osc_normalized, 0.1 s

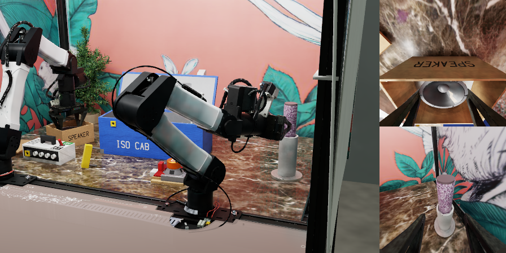R 271 -438 173, 89 -42 -18, -43 -90 0, 70. L 374 327 54, 0 0 -100, 92 -38 0, 80. Camera -973 -642 518, 90 34 -27, 35 -94 0

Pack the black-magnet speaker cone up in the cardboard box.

[0.000, 0.000, 0.000, 0.000, 0.000, 0.000, -0.51, 0.000, 0.000, 0.000, 0.000, 0.005, 0.000, -1.00]
